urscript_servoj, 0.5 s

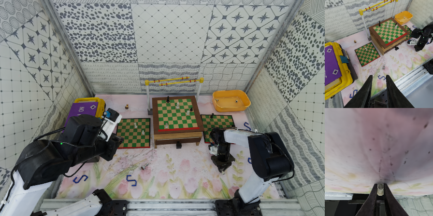R joints 11 100 50 -61 3 -6, 180 -276 14, -37 -12 -92, 32 -95 0, 12. L joints -42 53 91 -82 -11 -7, 172 205 372, 62 -35 -70, -50 -87 -1, 27. Camera -99 49 879, 63 -1 -78, 0 -100 1
servoj([0.1996, 1.7530, 0.8744, -1.0639, 0.0526, -0.1105]) # right
rq_move(219) # right
servoj([-0.7404, 0.9296, 1.5905, -1.4360, -0.1856, -0.1140]) # left
rq_move(172) # left

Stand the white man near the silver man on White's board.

servoj([0.6129, 1.4657, 0.8980, -0.9588, 0.0622, 0.2861]) # right
rq_move(255) # right
rq_move(169) # left
